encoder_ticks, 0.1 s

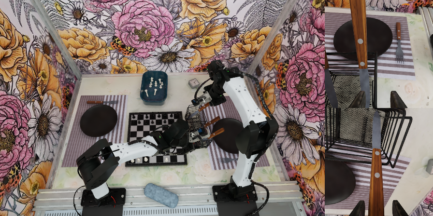R joints 13 113 115 -82 1 -99, 399 -216 188, 17 1 -98, 92 37 17, 35. L joints -59 101 63 4 20 13, 205 -147 142, 11 -84 -53, -99 -13 0, 29. Camera -92 38 927, 53 -2 -85, -3 -100 0
2194,3336,3362,1113,2062,926,35,1374,3202,2766,2094,2273,2193,29

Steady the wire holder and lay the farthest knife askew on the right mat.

2194,3336,3361,1114,2063,927,26,1374,3202,2767,2098,2276,2191,21
